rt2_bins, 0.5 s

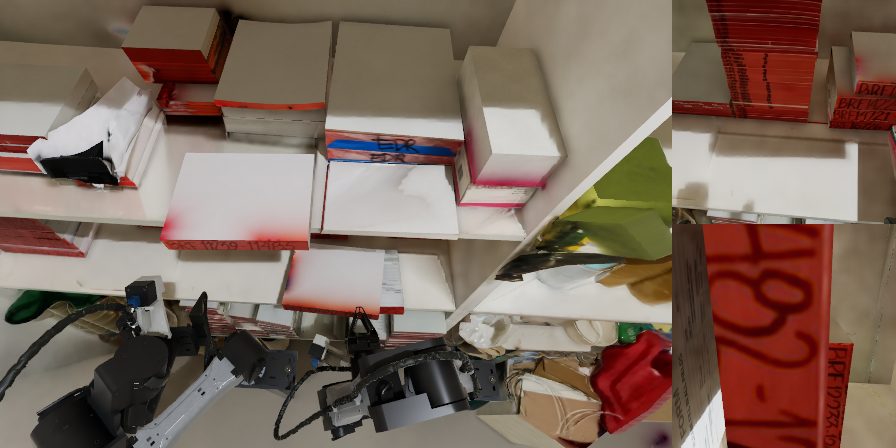R 110 -13 105, 99 11 -8, 8 3 100, 33. L 70 308 295, 90 7 -42, 9 -100 1, 83. Camera -96 39 887, 48 1 -87, 5 -100 1

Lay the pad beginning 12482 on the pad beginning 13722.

0 128 128 128 128 129 129 255 128 128 128 128 128 128 27
